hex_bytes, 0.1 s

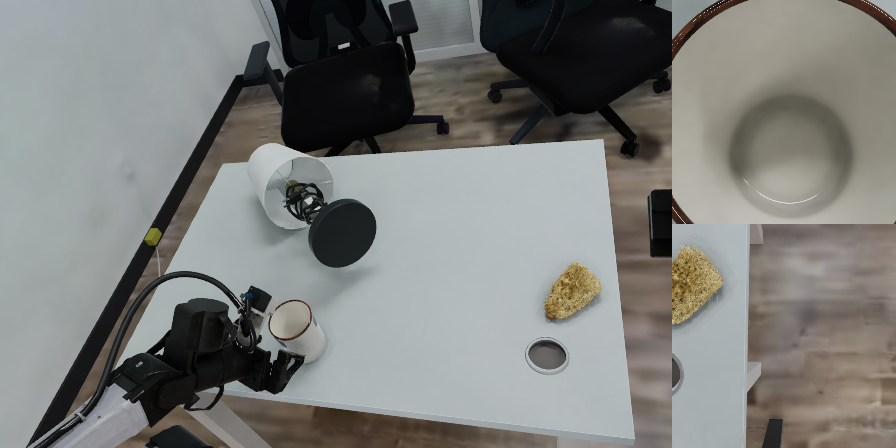R 250 507 363, 9 89 45, 97 2 -23, 92. L -329 732 455, 37 75 55, 83 0 -56, 91. Camera 805, -22 70 68, 96 29 0

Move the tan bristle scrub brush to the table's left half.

8008008008008008000008B086675F7FF83B80D000
